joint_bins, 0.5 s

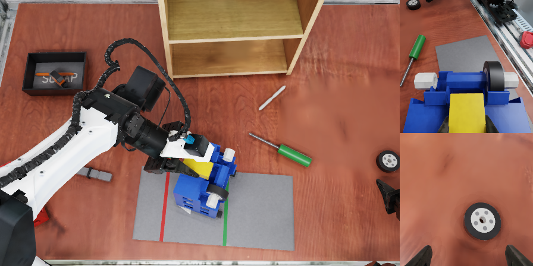R joints -53 77 20 -4 -46 -63, 239 -422 46, 77 16 -61, 31 -94 14, 73. L joints -28 99 71 -50 51 77, 238 27 146, -27 -74 -62, -94 34 0, 30. Camera 22 22 855, 37 0 -93, 0 -100 0

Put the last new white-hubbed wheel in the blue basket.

123 153 135 139 126 135 201 128 128 128 128 128 128 0
